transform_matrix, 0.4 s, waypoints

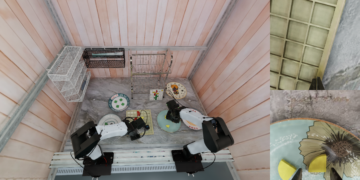R 267 -258 23, 24 -13 -96, -47 -88 0, 38. L 151 42 27, 14 -23 -96, -96 -26 -8, 1. Camera -107 68 892, 62 -3 -78, -3 -100 1
right matrix: 0.848 -0.471 0.245 0.267 -0.452 -0.882 -0.132 -0.258 0.278 0.001 -0.961 0.023; gripper: 0.038
left matrix: 0.236 -0.962 0.137 0.151 -0.938 -0.263 -0.227 0.042 0.255 -0.075 -0.964 0.027; gripper: 0.001

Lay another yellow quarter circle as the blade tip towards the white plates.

right matrix: 0.847 -0.475 0.237 0.267 -0.458 -0.880 -0.127 -0.257 0.269 -0.001 -0.963 0.016
left matrix: 0.240 -0.962 0.133 0.151 -0.940 -0.264 -0.218 0.041 0.244 -0.073 -0.967 0.010; gripper: 0.002
